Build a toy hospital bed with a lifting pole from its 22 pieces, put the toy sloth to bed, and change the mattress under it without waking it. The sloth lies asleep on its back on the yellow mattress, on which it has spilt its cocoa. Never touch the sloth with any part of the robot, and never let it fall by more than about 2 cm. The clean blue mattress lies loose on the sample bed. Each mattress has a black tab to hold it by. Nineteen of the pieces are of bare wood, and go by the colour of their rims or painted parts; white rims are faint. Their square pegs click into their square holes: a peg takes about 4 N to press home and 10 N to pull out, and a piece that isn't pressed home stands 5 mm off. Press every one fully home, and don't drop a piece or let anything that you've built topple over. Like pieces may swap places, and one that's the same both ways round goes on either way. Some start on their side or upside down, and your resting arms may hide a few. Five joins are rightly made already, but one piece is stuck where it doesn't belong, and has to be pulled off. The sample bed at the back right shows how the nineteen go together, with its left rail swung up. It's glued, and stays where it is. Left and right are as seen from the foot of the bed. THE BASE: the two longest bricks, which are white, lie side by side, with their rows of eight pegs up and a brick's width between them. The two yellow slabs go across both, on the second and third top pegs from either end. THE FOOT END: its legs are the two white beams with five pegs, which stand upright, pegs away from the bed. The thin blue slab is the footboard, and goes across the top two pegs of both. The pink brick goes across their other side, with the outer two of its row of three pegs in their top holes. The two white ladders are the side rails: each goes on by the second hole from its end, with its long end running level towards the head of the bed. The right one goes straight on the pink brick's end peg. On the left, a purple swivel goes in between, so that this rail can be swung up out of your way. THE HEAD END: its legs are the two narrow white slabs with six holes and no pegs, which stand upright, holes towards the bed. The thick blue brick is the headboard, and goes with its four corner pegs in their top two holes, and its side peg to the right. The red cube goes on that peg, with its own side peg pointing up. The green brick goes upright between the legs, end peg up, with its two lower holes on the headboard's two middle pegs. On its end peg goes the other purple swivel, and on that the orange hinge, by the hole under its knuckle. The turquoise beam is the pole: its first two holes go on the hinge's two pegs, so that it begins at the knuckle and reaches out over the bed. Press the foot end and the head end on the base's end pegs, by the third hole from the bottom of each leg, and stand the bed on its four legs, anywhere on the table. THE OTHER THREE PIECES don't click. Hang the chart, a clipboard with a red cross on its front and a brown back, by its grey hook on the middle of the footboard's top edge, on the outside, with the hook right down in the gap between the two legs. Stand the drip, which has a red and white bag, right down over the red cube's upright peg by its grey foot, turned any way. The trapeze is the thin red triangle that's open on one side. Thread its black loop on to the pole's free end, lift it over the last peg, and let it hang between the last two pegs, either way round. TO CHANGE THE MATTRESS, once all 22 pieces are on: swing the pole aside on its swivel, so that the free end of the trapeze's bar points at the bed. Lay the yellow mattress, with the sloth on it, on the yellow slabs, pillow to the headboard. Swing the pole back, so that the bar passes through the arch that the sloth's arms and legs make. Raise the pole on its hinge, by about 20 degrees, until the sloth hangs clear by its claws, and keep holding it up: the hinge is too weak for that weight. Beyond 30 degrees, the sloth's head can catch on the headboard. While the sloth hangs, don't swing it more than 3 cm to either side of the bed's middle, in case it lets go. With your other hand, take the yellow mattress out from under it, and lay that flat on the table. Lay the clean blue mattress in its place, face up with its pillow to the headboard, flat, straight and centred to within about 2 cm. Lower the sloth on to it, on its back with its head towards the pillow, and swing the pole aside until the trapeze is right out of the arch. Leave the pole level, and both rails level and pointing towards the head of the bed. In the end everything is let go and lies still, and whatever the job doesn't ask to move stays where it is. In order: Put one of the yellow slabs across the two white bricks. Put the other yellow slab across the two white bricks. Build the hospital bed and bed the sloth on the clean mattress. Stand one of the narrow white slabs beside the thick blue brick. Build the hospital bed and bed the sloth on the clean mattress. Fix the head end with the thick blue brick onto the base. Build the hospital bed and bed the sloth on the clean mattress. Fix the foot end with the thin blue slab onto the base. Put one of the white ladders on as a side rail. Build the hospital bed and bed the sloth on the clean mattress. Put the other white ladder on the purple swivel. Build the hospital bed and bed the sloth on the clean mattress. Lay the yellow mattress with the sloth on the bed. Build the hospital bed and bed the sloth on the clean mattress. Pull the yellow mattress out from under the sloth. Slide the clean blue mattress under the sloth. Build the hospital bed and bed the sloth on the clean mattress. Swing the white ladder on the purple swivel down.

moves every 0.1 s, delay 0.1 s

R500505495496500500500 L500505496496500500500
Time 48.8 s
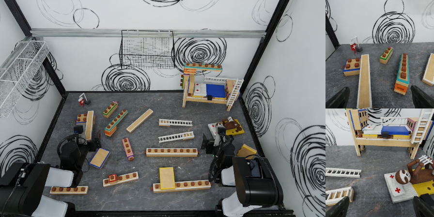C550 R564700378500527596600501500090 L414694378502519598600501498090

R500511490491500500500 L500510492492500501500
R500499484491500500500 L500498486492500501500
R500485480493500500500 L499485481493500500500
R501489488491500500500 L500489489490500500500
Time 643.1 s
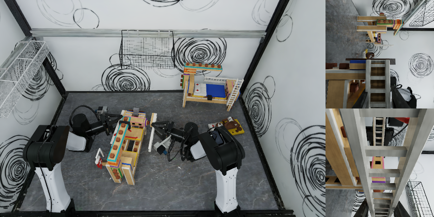C550 R489687380407498538501400497031 L454688392590500543500400501032

R497506502
R497506502
R498506501
R498506501
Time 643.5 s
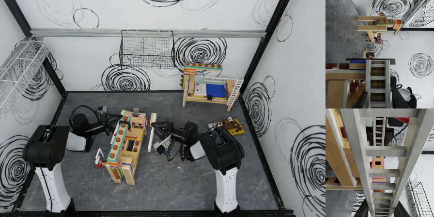C550 R489687380407498538501400497031 L454688392590500543500400501032

R498506501
R498506501
R498506501
R498506501
R498505501
R498503501
R499502501
hold
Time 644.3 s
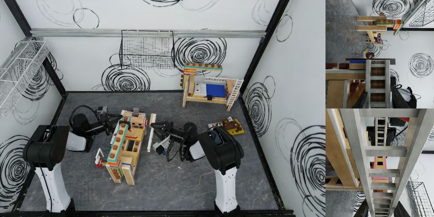C550 R488688381408499538501400498031 L454688392590500543500400501032

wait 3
R500502501498501499490
R499502501
R499501500
R499498500
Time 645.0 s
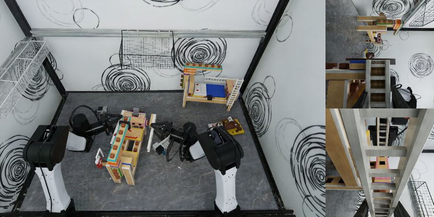C550 R488689381408500539500400500031 L454688392590500543500400501032

R499497500
R499497500
R498496500
R498496500
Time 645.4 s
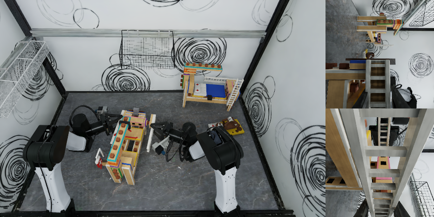C550 R488690381408501539499400500031 L454688392590500543500400501032

R498496500
R497496500
R496496500
R495496500
R494496500
R494496500
R494496500
R495496500
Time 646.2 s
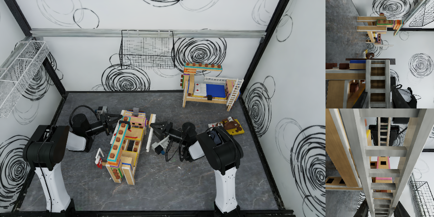C550 R488689381408501540499400500031 L454688392590500543500400501032

R495496499
R495496499
R495496499
R495496499
R495496499
R495495498503498502490
R496493498504498502490
R498494498504498502490
R500495498503498502490
R500496497502498502490
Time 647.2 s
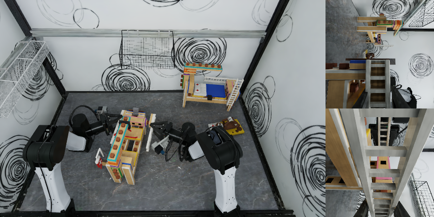C550 R488690382409500540499400500031 L453688393590500543500400501032

R500497496501497501490
R501495495501497501490
R502494494502496502490
R503492495502497502490
R503490495503498502490
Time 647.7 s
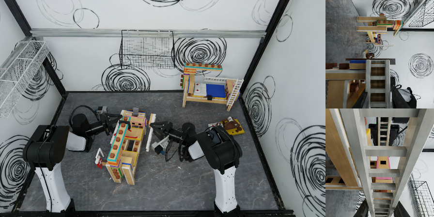C550 R488690382408500540500400499031 L453688393590500543500400501032

R504491496502498502490
R504492497501499502490
R504493496
R504494495500498501490
R503492494501497501490
R503491493502497502490
R504492494502497502490
R504493496502498502490
R504493496
R504493496
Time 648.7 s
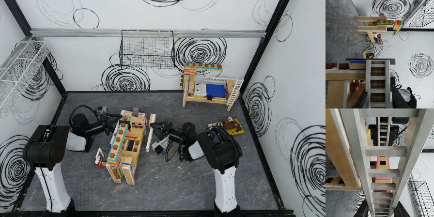C550 R488689382408500540500400499031 L453688393590500543500400501032

R505493496
R505493496
R500500500500500500490
R500500500
hold
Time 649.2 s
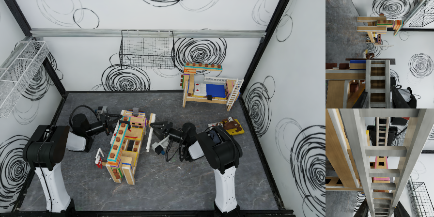C550 R488689381408499539500400498031 L454688393590500543500400501032

R502500501
R502500501
R502500501
R502500501
R502500501
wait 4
R499500499
hold
R500497500
R501496500
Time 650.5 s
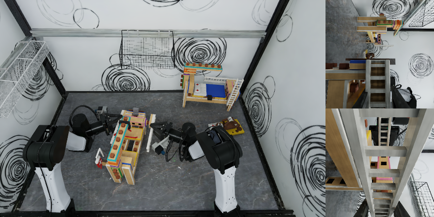C550 R488690381408500539499400500031 L454688393590500543500400501032

R500496500
R500496500
R500495500
R500495500
R500496500
R500496500
R500496500
R500496500
R500495500
R500496500
R500496500
R500496500
R500496500
R500495500
R500496500
R500496500
R500496500
R500496500
R500496500
R500496500
R500496500
R500496500
R500496500
R501497500
R498497498501499501490 L503500498500502500490
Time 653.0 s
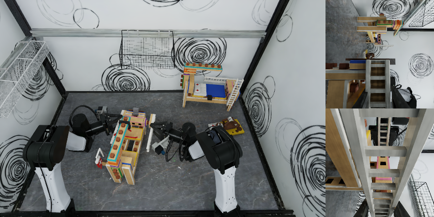C550 R488689381408500539500400499031 L454688393590500543500400501032

R494498496501498501490 L505500495500503500490
R492499495500497500490 L508500493500504500490
R489500493499496500490 L510500491500506500490
R486500492499495500490 L512500489500507500490
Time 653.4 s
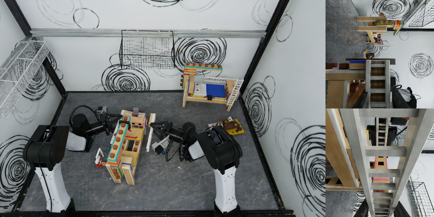C550 R488688381408499539500400497031 L454688393590500543500400500032

R484499491499494500490 L515501487500508500490
R483498490499494501490 L516501485500510500490
R482498489500493501490 L517501484500511500490
R480497487500492501490 L519501481499512500490
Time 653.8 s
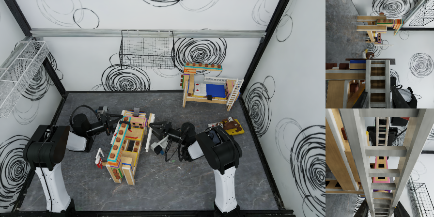C550 R486689381408499539500400498031 L454688392590500543500400500032

R478497485500491501490 L522501479499513500490
R479497485500491501490 L521501480499513500490
R480497486500491501490 L520501480499513500490
R484498489500493501490 L515501485500510500490
R488498493500495501490 L511501488500508500490
R490499495500496501490 L508501491500506500490
R490499495500496501490 L508501491500506500490
R491499497500497501490 L506500493500505500490
R493499498499498501490 L504500495500503500490
R495500500499499501490 L501500497
R496500502499500501490 L499500499500501500490
R498500503499501501490 L497500501500500500490
R498501503 L496500502
R498501503 L496500501
R498501503 L497500501
R498501503 L497500501
R498501503 L497500501
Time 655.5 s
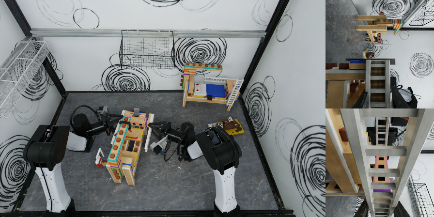C550 R486689381408499539500400499031 L454688392590500543500400500032

R498501503 L497500501
R498501503 L497500501
R498501502 L497500501
L498500500
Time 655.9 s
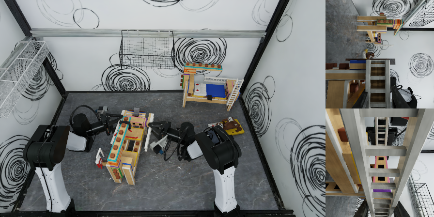C550 R485689382408499539501400499031 L454688393590501543500400501032

hold
hold
R500503500492501500490
R500506500485500501490
R500507499477500501490
